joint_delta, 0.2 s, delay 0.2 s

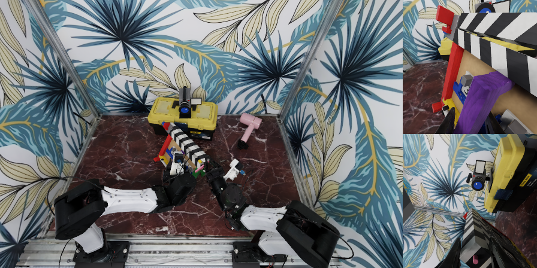R joints 48 74 13 70 26 78, 284 -101 231, 92 37 12, 16 -8 -98, 31. L joints -63 98 49 18 -69 -18, 314 37 172, 97 15 -20, 11 -98 -19, 34. Camera -109 -63 898, 62 -1 -79, 0 -100 2

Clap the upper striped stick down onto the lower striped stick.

R504551474525524550469 L506545465610532524470
